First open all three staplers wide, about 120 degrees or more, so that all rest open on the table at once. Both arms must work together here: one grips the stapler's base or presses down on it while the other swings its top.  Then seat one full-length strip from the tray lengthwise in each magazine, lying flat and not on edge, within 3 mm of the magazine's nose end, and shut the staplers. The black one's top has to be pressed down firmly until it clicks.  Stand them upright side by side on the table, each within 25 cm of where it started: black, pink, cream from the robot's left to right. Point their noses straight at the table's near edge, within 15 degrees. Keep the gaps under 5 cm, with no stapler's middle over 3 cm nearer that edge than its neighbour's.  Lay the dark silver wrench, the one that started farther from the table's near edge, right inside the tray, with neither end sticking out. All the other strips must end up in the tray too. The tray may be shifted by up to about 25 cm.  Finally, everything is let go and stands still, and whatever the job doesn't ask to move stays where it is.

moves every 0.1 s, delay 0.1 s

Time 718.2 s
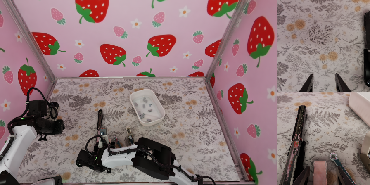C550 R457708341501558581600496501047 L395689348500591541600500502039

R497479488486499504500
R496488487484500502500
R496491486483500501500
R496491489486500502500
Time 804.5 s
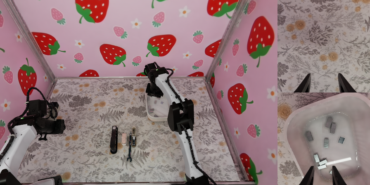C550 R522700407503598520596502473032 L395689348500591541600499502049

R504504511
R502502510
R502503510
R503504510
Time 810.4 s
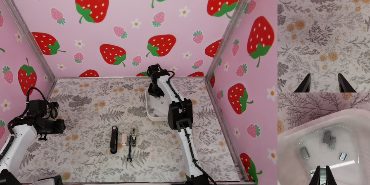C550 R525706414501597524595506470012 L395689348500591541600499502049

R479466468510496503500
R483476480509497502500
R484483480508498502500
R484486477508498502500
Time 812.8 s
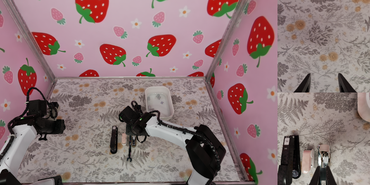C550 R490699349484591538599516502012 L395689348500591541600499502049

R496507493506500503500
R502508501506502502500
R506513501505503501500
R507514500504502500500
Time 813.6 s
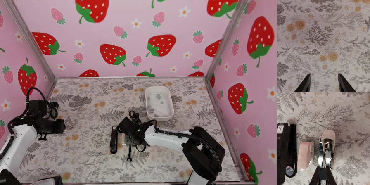C550 R489707344483590539598517505012 L395689348500591541600499502049

R507514499502501498500
R506512500502501498500
R505510500503501498500
R505509500503501498500
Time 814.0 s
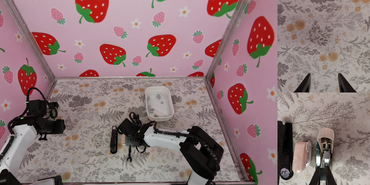C550 R489710344484591539599516504012 L395689348500591541600499502049

R505507500503501498500
R506506500502501498500
R506505500502501499500
R506505500502501499500
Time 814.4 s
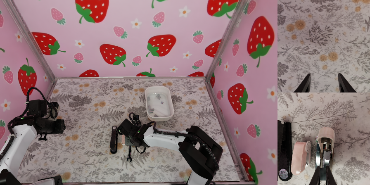C550 R489711344484591539599516504012 L395689348500591541600499502049

R505505500502501499500
R505505500502501499500
R504503501
R503501501
R501499501
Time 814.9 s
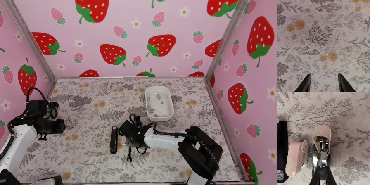C550 R490712343485591539599515504012 L395689348500591541600499502049

hold
R500498500
R500498500
hold
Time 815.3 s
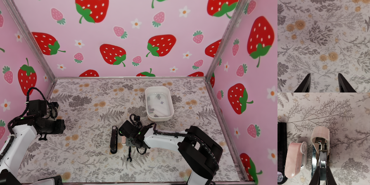C550 R491712344485590540599515504012 L395689348500591541600499502049

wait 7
R497501500
R495503501
R493505501501501500500
R495507502
R497510502
R499511503
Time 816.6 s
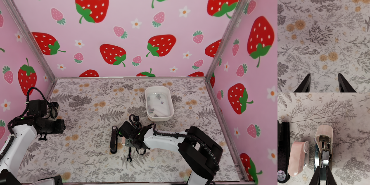C550 R489712343484589542599516504012 L395689348500591541600499502049

R500512502
R501511501
R501510501
R501510501
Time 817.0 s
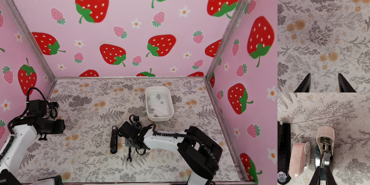C550 R489712344483589542599517504012 L395689348500591541600499502049

R501510501
R501508501
R501504501
R500501501
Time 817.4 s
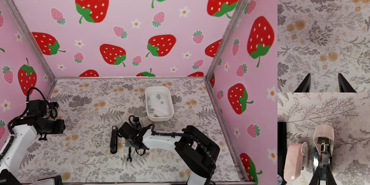C550 R489714344485590541599515503012 L395689348500591541600499502049

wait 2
R501500500
R502500500
R503501499
R504501499
R503500499
R502500499
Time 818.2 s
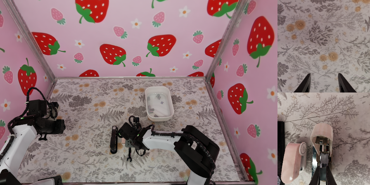C550 R490715344485590541599515503012 L395689348500591541600499502049

R501499498
R502500498
R501499497
R501499495
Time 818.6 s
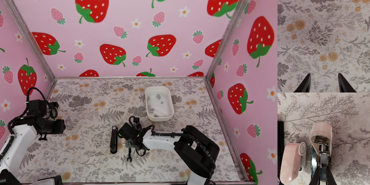C550 R490716343485590542599515503012 L395689348500591541600499502049

R500498494
R500498493499500500500
R500498494
R501498495
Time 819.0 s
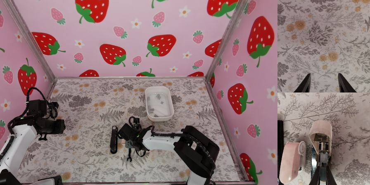C550 R490716343485590542599515503012 L395689348500591541600499502049

R501498496
R502498496
R502498496
R502498496
R501498496
R500497497
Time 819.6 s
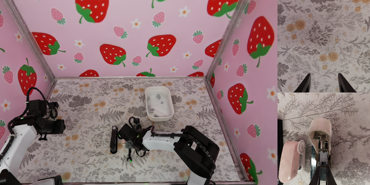C550 R490716342486590541599514502012 L395689348500591541600499502049

R500498498
R499498499
hold
hold
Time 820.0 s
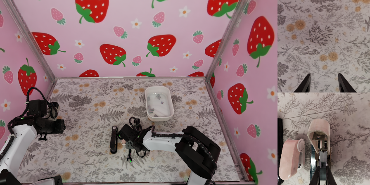C550 R490715342486590541599514503012 L395689348500591541600499502049

hold
R500500499499499500505
R501501498499499499505
R502499498
R503497498499500498500
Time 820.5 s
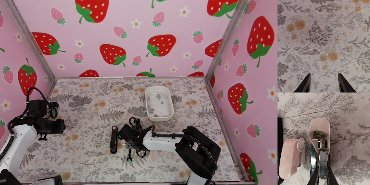C550 R490715342486590541599514503016 L395689348500591541600499502049

R500487500500500499500
R496477503501500501500
R493477505502500503500
R491480507503500504500
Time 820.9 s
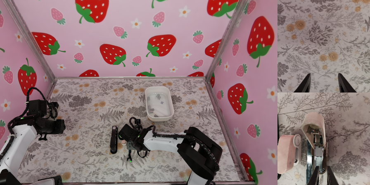C550 R492714340488591539599512503016 L395689348500591541600499502049

R493488506502500503500
R494493505
R494493506
R493493506
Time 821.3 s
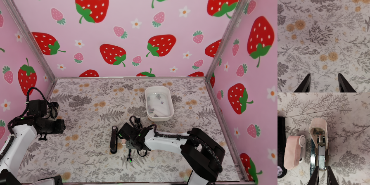C550 R492711340487591539599513503016 L395689348500591541600499502049

R494493506
R495495505
R498498503
hold
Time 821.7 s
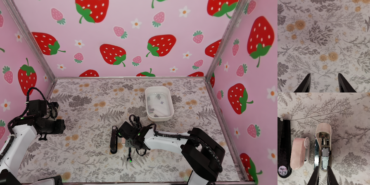C550 R490710341485590540599515503016 L395689348500591541600499502049

hold
hold
R503504496493499496532
R506507490485497493532
R509508487478497491516
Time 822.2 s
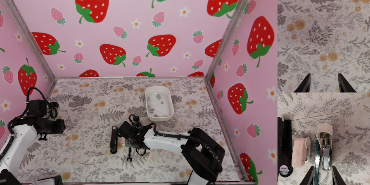C550 R489709341485591539599515503039 L395689348500591541600499502049

R515512483473496488500
R517511483470497487500
R516509484469497487500
R514506486468497487500
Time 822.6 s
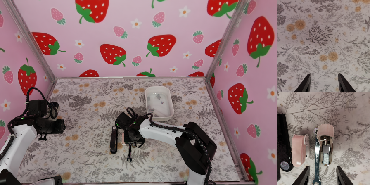C550 R490708342492598516600508501047 L395689348500591541600499502049

R514504486468497487500
R510506495474497490500
R507507501481498493500
R506507502487498495500
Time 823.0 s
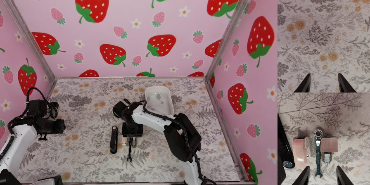C550 R488707345496600498600504500047 L395689348500591541600499502049

R507508502490498495500
R508508502492498495500
R509508499493499495500
R509509500493499496500
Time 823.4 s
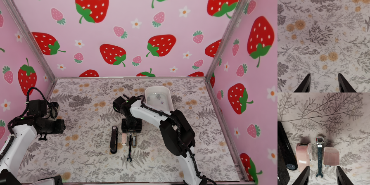C550 R487707350497600493600503501047 L395689348500591541600499502049

R509509500493499496500
R507509502494499496500
R508510500494499496500
R508510499494499496500
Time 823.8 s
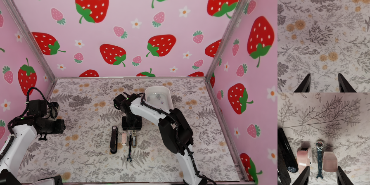C550 R487707353497600493600503500047 L395689348500591541600499502049

R508510499495500496500
R507509501495500497500
R507509499495500497500
R507509496495499497500
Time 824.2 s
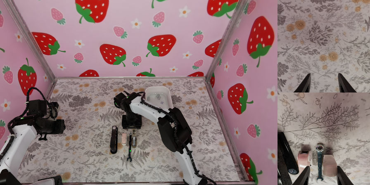C550 R487708355497600493600503500047 L395689348500591541600499502049

R507510494494499496500
R507510492494499496500
R507510492494499496500
R508509492494499496500
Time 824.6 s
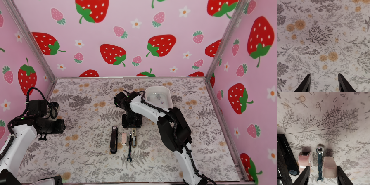C550 R487708356497600492600503500047 L395689348500591541600499502049

R507508493495499497500
R505505495497500498500
R503502497
R502501498
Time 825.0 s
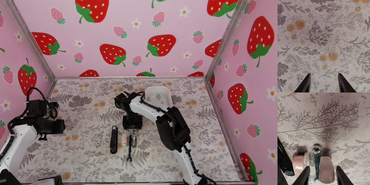C550 R489710354499599489600501500047 L395689348500591541600499502049

R501501498
R501501498
R501501498
R501501499
R501501499
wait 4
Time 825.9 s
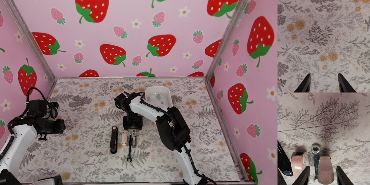C550 R489710354500599488600500500047 L395689348500591541600499502049

hold
R497500510505501501468
R493500520510502502468
R494497518517502502483
R496493515523502501493
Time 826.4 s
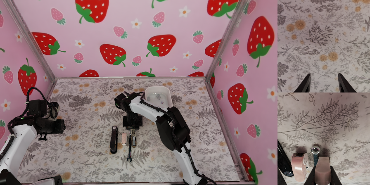C550 R489710354500599490600500500023 L395689348500591541600499502049

R497490512529502501493
R496487513532502500493
R496485514533503501490
R496484516533504502490
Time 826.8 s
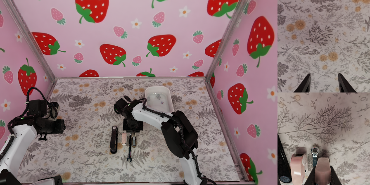C550 R490709353499599513600501501022 L395689348500591541600499502049

R497483516534504502504
R497482516534504502500
R497482515534504503490
R497481515534504503490
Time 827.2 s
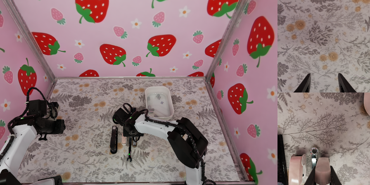C550 R490709352500594534600500502022 L395689348500591541600499502049

R497481514535505504504
R496480514535505504500
R495479513535505505500
R495478512534505506490
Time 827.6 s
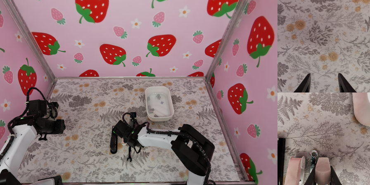C550 R491708351500581558600499502022 L395689348500591541600499502049

R495476510534505507490
R494474509534504508504
R494476507529503507500
R495480506522503506490
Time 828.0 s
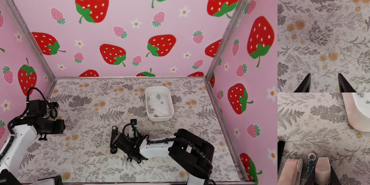C550 R492710350499565576600498503022 L395689348500591541600499502049

R496484506516503505490
R496487505513502504504
R497490503511502503500
R498493502510502502490
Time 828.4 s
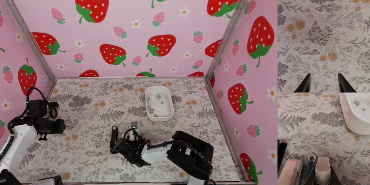C550 R492710349498557582600498503022 L395689348500591541600499502049

R497493502509502502490
R497494503508502502504
R497495504506502502500
R498497504505502501490
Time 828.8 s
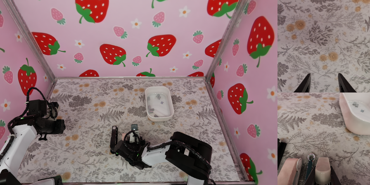C550 R492710348498554584600498503022 L395689348500591541600499502049

R498499503505501501490
R498498503505501501504
R499498503504501501500
R499498502503501500500
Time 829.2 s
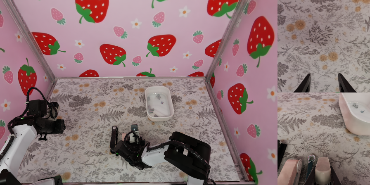C550 R492710349498552585600499503022 L395689348500591541600499502049

R499498502503501500490
R499498502503501500490
R499498502503501500504
R499498502
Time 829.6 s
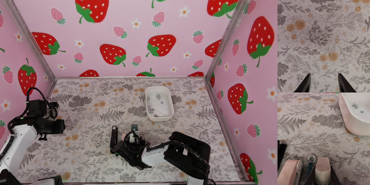C550 R492710349498552585600499502022 L395689348500591541600499502049

R499498501
R499498501502501500490
hold
R499498501501500501504
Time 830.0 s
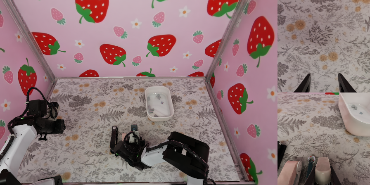C550 R492710349499550586600499502022 L395689348500591541600499502049

hold
hold
R499499500500500501490
R500499500500500501526
